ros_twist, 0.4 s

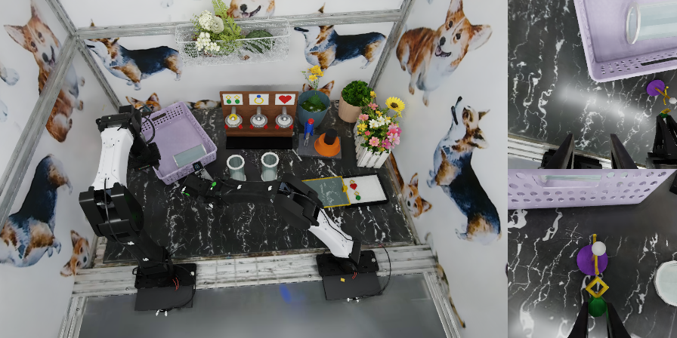R 289 157 60, 57 19 -80, 40 -91 7, 16. L 317 337 191, 8 1 -100, 33 -94 2, 32. Camera -197 1 977, 52 -1 -85, -6 -100 -2

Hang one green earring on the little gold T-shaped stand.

right_twist: {linear: {x: 0.001, y: 0.000, z: -0.002}, angular: {x: -0.01, y: -0.01, z: 0.01}}
right_gripper: {position: 0.000}
left_twist: {linear: {x: 0.000, y: 0.000, z: 0.000}, angular: {x: 0.00, y: 0.00, z: 0.00}}
left_gripper: {position: 0.032}
